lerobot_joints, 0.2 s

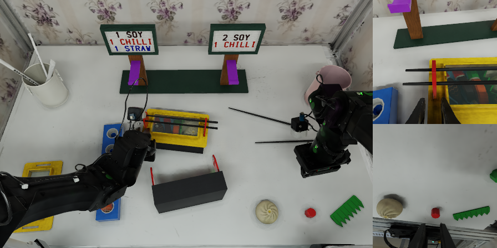R joints -1 88 64 -76 3 -12, 216 -312 99, -16 -3 -99, 21 -98 0, 17. L joints -40 94 32 28 -28 -17, 348 116 70, 86 -10 -50, -13 -99 -2, 19. Camera 8 -9 717, 49 0 -87, 0 -100 0
{"right_j1.pos": -1.2, "right_j2.pos": 87.9, "right_j3.pos": 63.6, "right_j4.pos": -75.9, "right_j5.pos": 2.7, "right_j6.pos": -12.3, "right_grip.pos": 20, "left_j1.pos": -40.2, "left_j2.pos": 94.0, "left_j3.pos": 31.8, "left_j4.pos": 27.6, "left_j5.pos": -28.1, "left_j6.pos": -17.4, "left_grip.pos": 23}

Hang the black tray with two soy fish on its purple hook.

{"right_j1.pos": -1.2, "right_j2.pos": 87.9, "right_j3.pos": 63.5, "right_j4.pos": -75.8, "right_j5.pos": 2.7, "right_j6.pos": -12.2, "right_grip.pos": 21, "left_j1.pos": -38.9, "left_j2.pos": 95.3, "left_j3.pos": 33.8, "left_j4.pos": 29.4, "left_j5.pos": -26.8, "left_j6.pos": -16.2, "left_grip.pos": 22}
